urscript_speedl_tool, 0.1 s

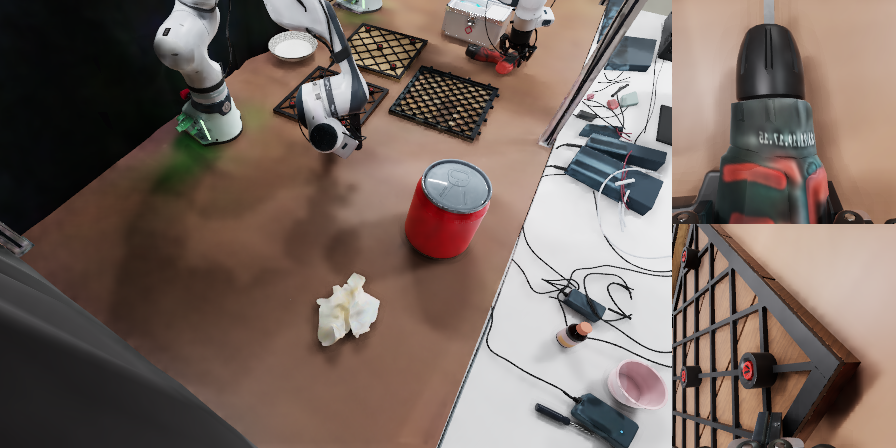R -8 826 949, 7 61 79, 12 78 -62, 3. L 711 835 1363, 19 96 19, 70 0 -71, 60. Camera 859, 0 83 56, 100 0 0

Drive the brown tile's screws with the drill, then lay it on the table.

speedl(in_tool([0.049, -0.224, -0.014, -0.34, 0.03, 0.09]), a=5) # right
rq_move(129) # right
speedl(in_tool([0.000, 0.000, 0.000, 0.00, 0.00, 0.00]), a=5) # left
rq_move(0) # left
